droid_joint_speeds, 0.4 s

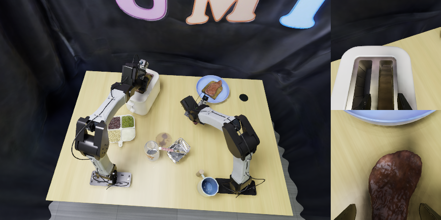R joints 36 116 72 -30 28 59, 386 -131 30, 48 -24 -85, -46 -89 -1, 78. L joints -13 101 80 -19 5 5, 488 178 206, 72 -26 -64, -35 -94 -1, 34. Camera -100 44 1002, 46 1 -89, 6 -100 1

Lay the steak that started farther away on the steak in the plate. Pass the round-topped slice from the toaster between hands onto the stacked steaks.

[0.00, 0.00, 0.00, 0.00, -0.01, 0.00, 0.14, 0.00, 0.01, 0.03, -0.03, -0.01, 0.00, 0.64]
